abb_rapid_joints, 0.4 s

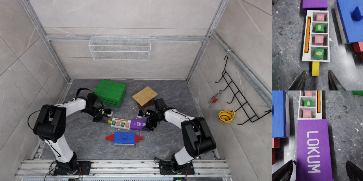R joints 17 89 45 -25 -33 -59, 273 -129 54, 13 60 -79, 99 -16 4, 92. L joints -11 104 62 -46 39 87, 292 138 53, -9 -64 -77, -99 14 -1, 37. Camera -138 -54 877, 65 -1 -76, -1 -100 1
T_ROB_R: MoveAbsJ [17.1,89.0,44.9,-25.4,-32.7,-58.9], vmax, fine, tool0;
T_ROB_R: g_MoveTo 91.5;
T_ROB_L: MoveAbsJ [-11.0,103.5,61.7,-46.2,39.4,86.8], vmax, fine, tool0;
T_ROB_L: g_MoveTo 37.0;

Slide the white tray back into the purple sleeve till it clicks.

T_ROB_R: MoveAbsJ [17.2,89.0,45.2,-26.9,-35.7,-59.6], vmax, fine, tool0;
T_ROB_R: g_MoveTo 92.0;
T_ROB_L: g_MoveTo 36.4;
